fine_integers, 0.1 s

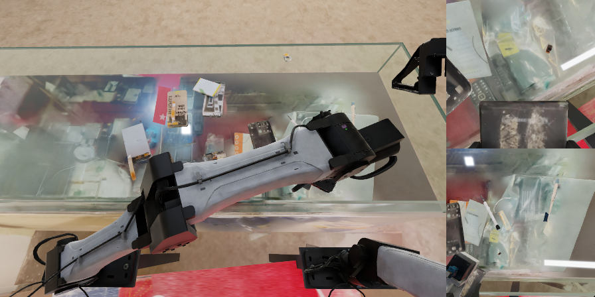R 272 -340 311, 48 0 -88, -1 -100 -1, 95. L 213 -211 80, 28 -15 -95, -51 -86 -1, 60. Camera 31 -18 559, 45 2 -89, 0 -100 -2
27208,-34032,31143,-30375,190,-7783,9460,21337,-21054,8010,29221,-8026,4882,6039

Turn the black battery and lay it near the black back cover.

27211,-34030,31148,-30372,192,-7786,9460,21502,-21325,7258,29259,-7813,4820,5754
